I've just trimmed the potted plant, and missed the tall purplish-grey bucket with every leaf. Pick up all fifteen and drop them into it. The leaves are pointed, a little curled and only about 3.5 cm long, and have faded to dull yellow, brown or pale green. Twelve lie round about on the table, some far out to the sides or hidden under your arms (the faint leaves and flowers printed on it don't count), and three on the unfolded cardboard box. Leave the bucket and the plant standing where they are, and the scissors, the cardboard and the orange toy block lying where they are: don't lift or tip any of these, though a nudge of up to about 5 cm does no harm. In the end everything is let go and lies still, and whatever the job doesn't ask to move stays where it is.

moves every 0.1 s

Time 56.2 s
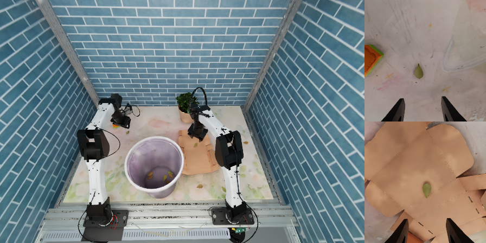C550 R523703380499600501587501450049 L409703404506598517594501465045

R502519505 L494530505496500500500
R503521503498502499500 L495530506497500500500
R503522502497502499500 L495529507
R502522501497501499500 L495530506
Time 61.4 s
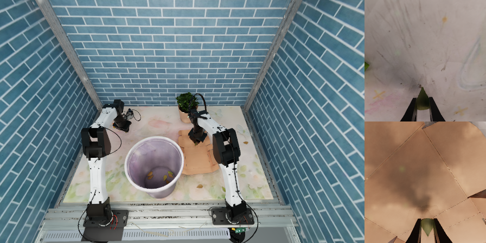C550 R525716382501600497586498449015 L408716406505599514594500466015

R499487503 L500494500
R499489503 L500494501
R499490502 L500494502
R499492501 L500495502
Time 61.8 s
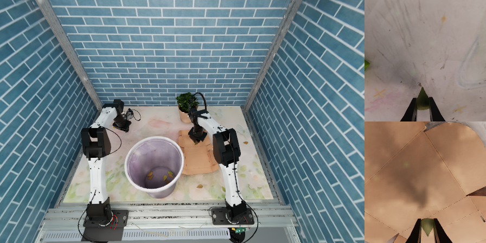C550 R525714382500600498586499449015 L408716406505599514594500466015

R500494501 L500496501
R499496501 L500497501
hold
hold
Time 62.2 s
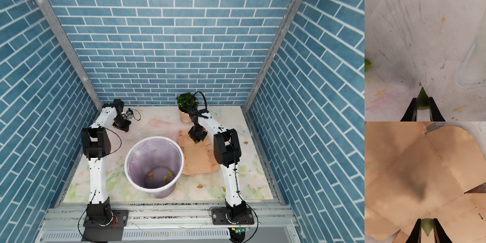C550 R525713383500600499586500449015 L408715406505599514594500466015

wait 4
R499491499501498500490 L502489497
R498481496502497501490 L504480494501501499490
R493464489506491501490 L511464484503502499490
R490450483509487502490 L518450476506503498490
R485443475511481503490 L525445465507504497490
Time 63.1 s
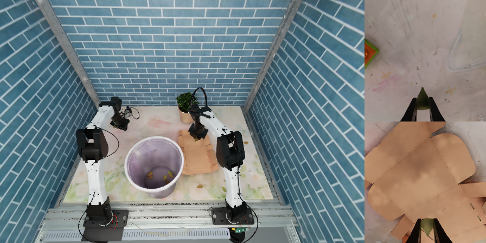C550 R524701381497600507589506455015 L408704401505598517594501466015

R482447468511478502490 L531447462508505496490
R482455467510476501490 L535454462508506495490
R483460468510476500490 L536459463507506494490
R483460469510475500490 L534461463507506494490
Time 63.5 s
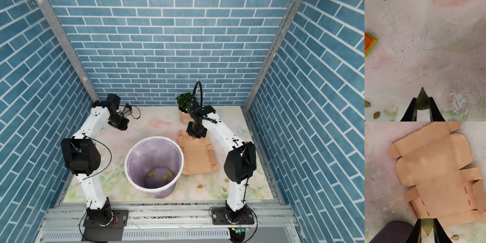C550 R518681372491597521596514478015 L417685388509596527592503460015

R483459470510475500490 L534460463507505493490
R483457470511475500490 L534459460506506493490
R482456471511475501490 L534458458505506493490
R480454473512475501490 L534458457504506492490
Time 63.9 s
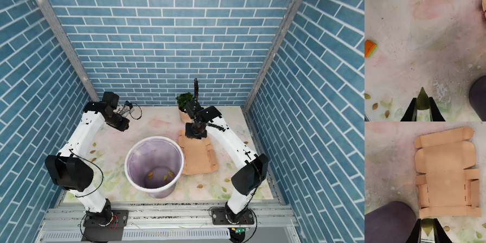C550 R513666362483594529598517503015 L427667376515592537589503455015

R479450474513475502490 L533460456503506492490
R478453474512476503490 L532462456502507492490
R479457473511476502490 L532462458502507492490
R479467474510478502490 L530466463503507492490
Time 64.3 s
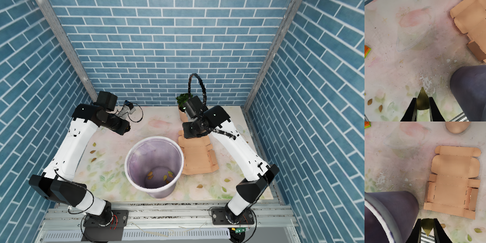C550 R507649353472589537594518528015 L436652362524588542586501449015

R477474475508480502490 L528471466502506492490
R476481476507481502490 L527479468501506492490
R474483477507482503490 L527482469501506492490
R472488476507482504490 L529487469501507492490
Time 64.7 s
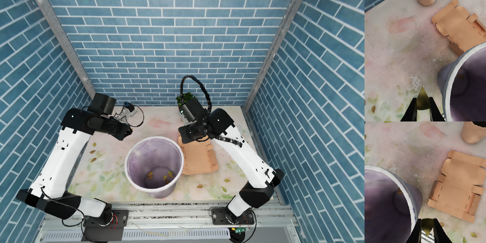C550 R503643346466586538588516545015 L442644352531585543583498444015

R470491474507482504490 L529490468501507492490
R467497473507482504490 L530497467501508492490
R464502475507483504490 L530505467500508492490
R462507477506484504490 L531510470499508492490
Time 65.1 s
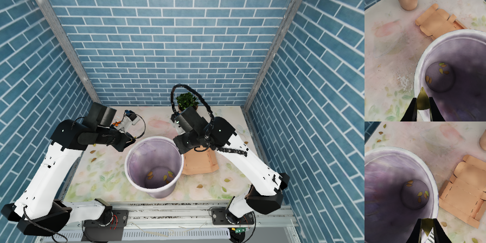C550 R495642334457583534577514563015 L450641336541581542577494436015

R462507480507486505490 L532509475501507491490
R465506485506489505490 L530509483501506492490
R469504489506491506490 L527509488502504492490
R477501496505495506533 L519506500502501495536
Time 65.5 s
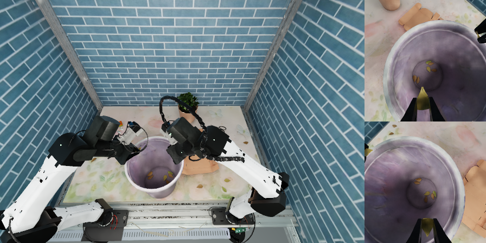C550 R489644326452582531569513572018 L456643326550578538571488430018

R485500501504497505533 L513504508502500497536
R497498502502499503525 L501502516501498500527
R506499501500499501500 L492503518500498502500
R518502498497500499500 L479503521499497505500
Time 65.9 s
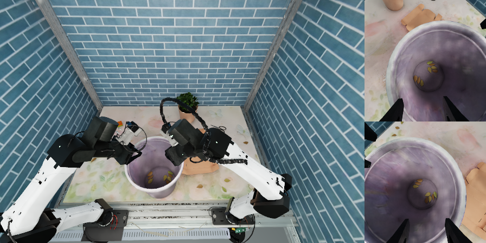C550 R489643326450581532567512573046 L455643327549578540573489433049

R529505495494500496500 L472503520498498507500
R535509493492500495500 L469505519497500508500
R536512490491499494500 L468509516496502509500
R534516489491499493500 L469514515494503509500
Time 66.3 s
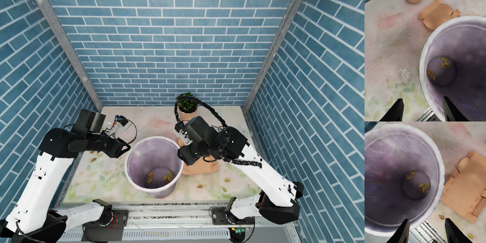C550 R502642325455583532571512569046 L442643333539581543580493440049

R533519489490499493500 L469516515494504508500
R530523490490499493500 L469520515494505508500
R528526490490499493500 L470522516494505508500
R525529491491498493500 L472526515494506508500
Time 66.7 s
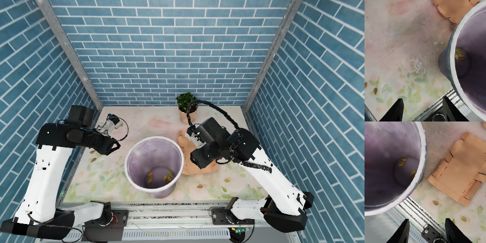C550 R516647322463589527574511566046 L428647337528587540583499444049

R523531492491498493500 L473530516494506507500
R520533493492499493500 L473535515493506507500
R518534494492499494500 L473538516492506507500
R516535495493499494500 L473539517492506507500
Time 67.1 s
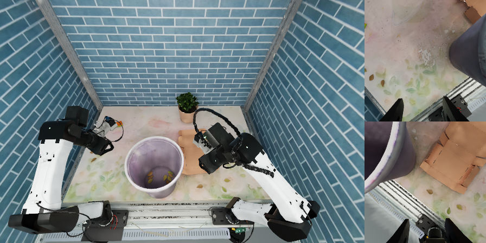C550 R526656319471593522577509564046 L418655339522592534583501444049

R516535497493499495500 L471539519493505507500
R515536497494499495500 L470540519494505507500
R514536499494499495500 L469541519494505507500
R513536500495499496500 L469541519494505507500
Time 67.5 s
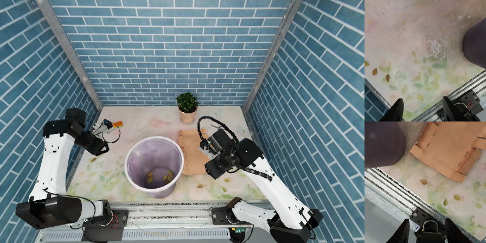C550 R534666317479596517579507561046 L408664342516595527582502443049

R512535502495499496500 L468542519493505507500
R513536502495500496500 L468542518493505506500
R513536502496500496500 L467542517493506506500
R514537502496500496500 L467542515493506505500
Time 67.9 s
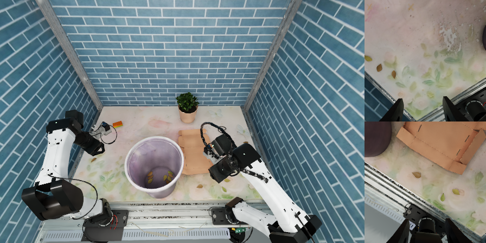C550 R540676315485598512581505559046 L398674346511597521581504442049

R515536502496500496500 L467542515493506505500
R516536502496500496500 L467543514492505504500
R517536502496499496500 L467544513492505504500
R517537501496499496500 L467544512491505504500
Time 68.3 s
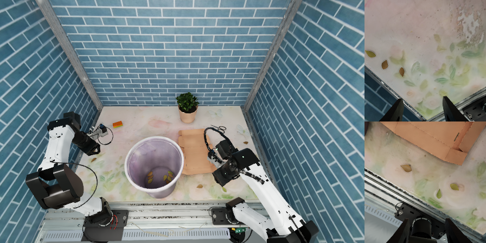C550 R547686314490599509583503556046 L387683350506599515580504440049

R517536501496499495500 L468544511491505504500
R517537501496499495500 L468544510492505503500
R518537501496499495500 L468544510492505503500
R517536501496499496500 L470542509493505503500
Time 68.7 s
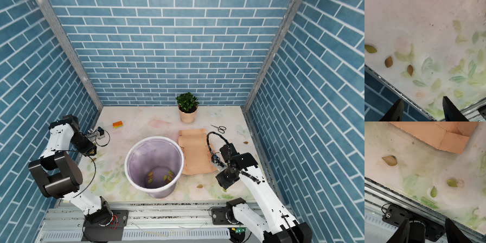C550 R554696313496600505584501555046 L377694353503600508579503438049

R515534500496499497500 L474540508493505503500
R509524501497498498500 L483529506495504502500
R507523501497498498500 L486527505496504501500
R505523501497498499500 L487526505496503501500
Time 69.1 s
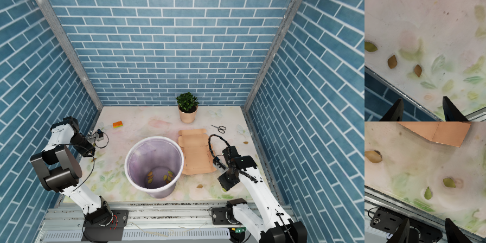C550 R557701314499600504584499555046 L372700354500600505577503437049

R505522499496499499500 L490525504496503500500
R504521498496499499500 L491526503496502499500
R503520498496499500500 L493524502496502499500
R502519497496499500500 L494522501496502499500
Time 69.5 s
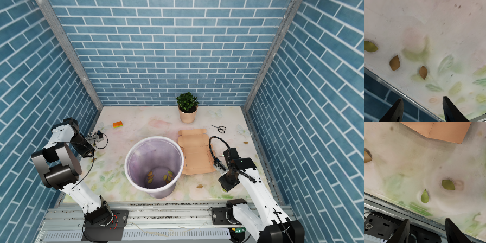C550 R559706314500600504584498555046 L369704355499600504577504436049

R502518497496500500500 L496523500496502499500
R501518497496499500500 L498523500496502499500
R501518497496500500500 L498523499496501498500
R500519496495500500500 L500525497496501498500
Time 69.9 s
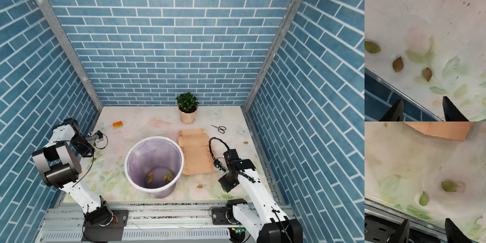C550 R560708314501600504584497555046 L367706357497600505576505436049

R500518496496500500500 L501527496495501497500
R500516496496500501500 L502525494495501497500
R499513496496500501500 L502523493495502497500
R499510496496500501500 L503521493495502497500
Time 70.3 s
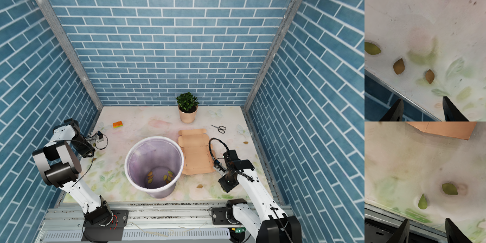C550 R560711314501600504584497555046 L367707357497600505576506436049

R499510495495500501500 L503520493495501497500
R499510494495500501500 L504520493495501497500
R499510494495500501500 L504520492495501497500
R498508495496500501500 L504517493495501497500
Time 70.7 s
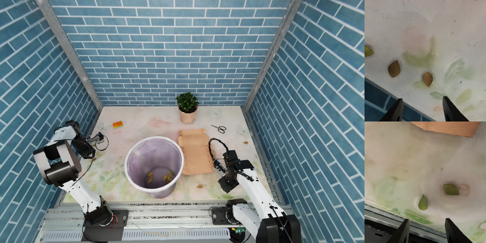C550 R560712313501600502584498555046 L367711356498600502576503435049

R498505497 L502510496497501498500
R498502499 L500503499
R498500499
hold
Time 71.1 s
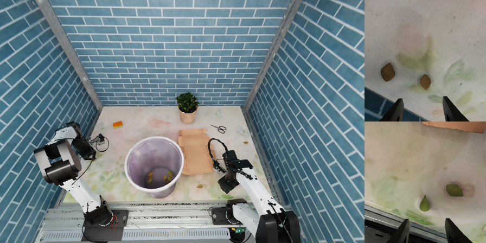C550 R560713313501600500584499555046 L367713355499600501576501434049

hold
hold
hold
hold
R500511501501500500500 L501510502501499500500
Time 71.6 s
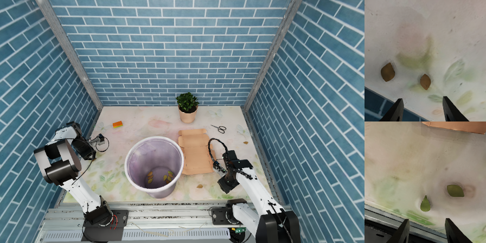C550 R560713313500600500584500555046 L367713355499600501575501434049

R499522504503501500500 L501521504502498501500
R499524503 L502524503502497501500
R498519504503502500500 L502522504501497500500
R499512505502502500500 L501515504
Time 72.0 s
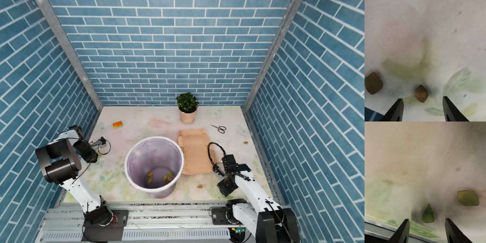C550 R560720311500600499584500554046 L368719354500600500576500435049

R499510502 L502512504500498500500
R499506502 L503508502
R499504502 L502505503
R499503502 L502503502
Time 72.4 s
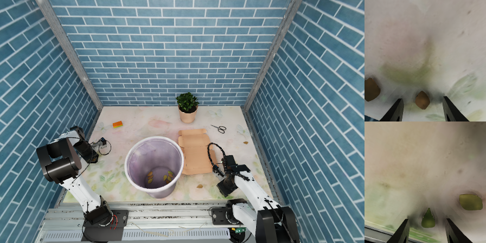C550 R560721311500600500584500554046 L368721354500600500577501436049

R499503502 L502502502
R500503502 L502502502
R499503502 L503502502
R499503502 L502502502
R499503502 L501502501
R499502502500501500460 L501501501500500500460
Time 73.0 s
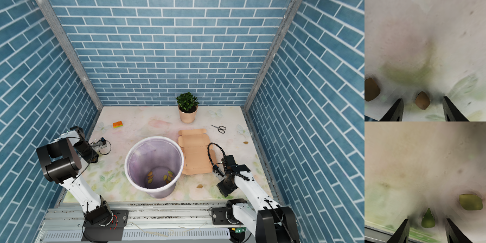C550 R560721311500600500584500554046 L368721354500600500578501437049

R499502502500501500460 L501500501500500500460
R500496502500501499474 L500494502501500500469
R500490502500501499486 L500488500500500500484
R500482502500500499486 L500481500500500500485
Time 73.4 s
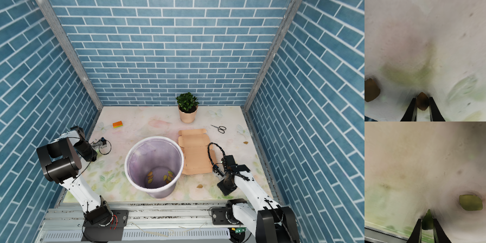C550 R560721311500600500585500553014 L368721354500600500578500437015

R500475502500500499486 L500474501500501500486
R500478503 L499476501501501500486
R501485501 L500480501
R501491498 L501484499
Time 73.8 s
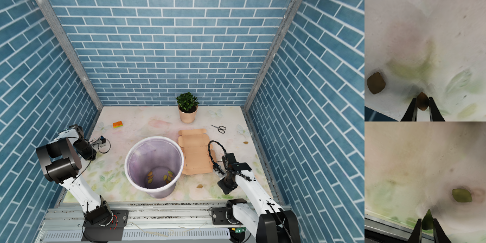C550 R559717312500600501585500553014 L368718355500600499578499437014

R501493500 L500485500
R501493502 L500485501
R501492503 L499485502
R501493503 L499486502503501501490
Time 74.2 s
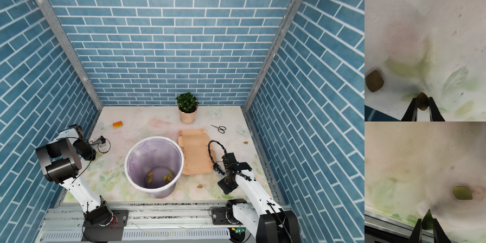C550 R559716312500600500585500553014 L368717354501600499578499437014

R501495502 L499488502
R501498500 L500493501
L500498501
hold
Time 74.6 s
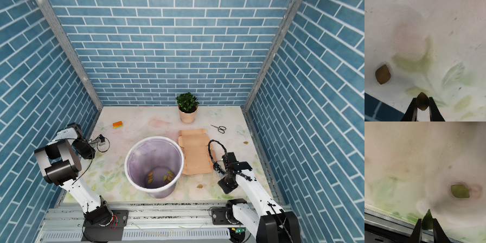C550 R560715312500600500585500553014 L368714355500600501578501437014

hold
hold
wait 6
R497491501 L503492499
R495481501501500501490 L507483498501500500490
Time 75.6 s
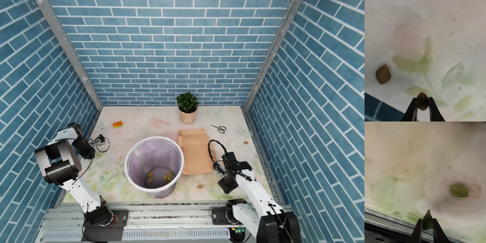C550 R559714312501600501585499553013 L368714355500600501577500437014

R487465503503500504490 L519467494504500499490
R481456501504501506490 L531453490506500498490
R473451499503501508490 L543444486508500496490
R468451496502503509490 L550446481508500494490
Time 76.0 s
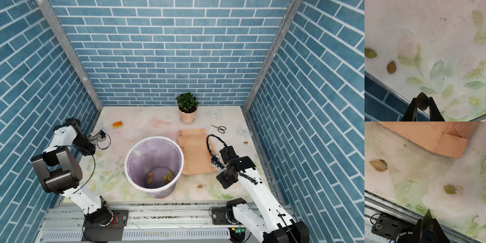C550 R553699316496599510583498556013 L376699355500599511575507435014

R466453495501504510490 L553453477507500492490
R466453495501505510490 L555458474505500491490
R466453497501506510490 L554460474505499490490
R466453499502506510490 L554459475505499490490
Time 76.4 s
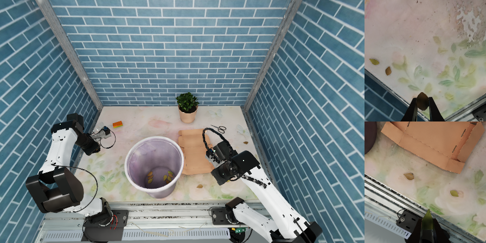C550 R541681316485597518583502556013 L393682349506598521573510433014

R466453501502506510490 L552456477506499490490
R467453503502506510490 L551452480507499490490
R467452504504506510490 L549449483508498490490
R467452505505506510490 L548450482508498489490
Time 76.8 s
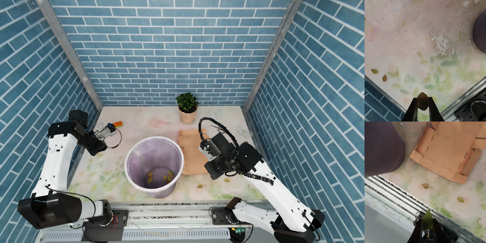C550 R530664317475594522582508556013 L409666344514594530571511431013

R466453506505506509490 L548452481507499488490
R466453508506506509490 L548453481507499487490
R466459510505506508490 L547457482506500487490
R467466510504506507490 L544463484505500487490
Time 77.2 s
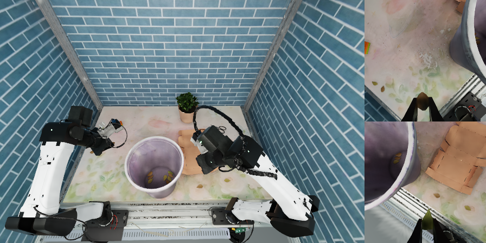C550 R518648318466590528582513556013 L425650338526589538569511428013

R467475510504506505490 L540472485503500488490
R467481510503506504490 L537477487502500488490
R464487510503506503490 L537482488502500488490
R462490511503506502490 L538485489502501488490
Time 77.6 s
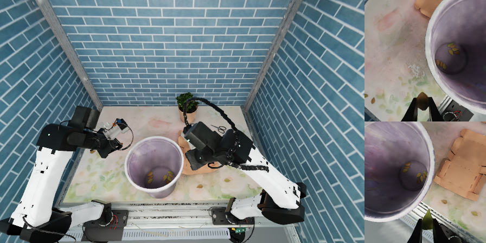C550 R507642319464588531583515554013 L437644332536585538565505424013

R459495511503506501490 L540489490503502487490
R458498511503506501490 L541491493504502486490
R458502511503507501490 L542497496503503486490
R458504511503507500490 L542501498502503486490
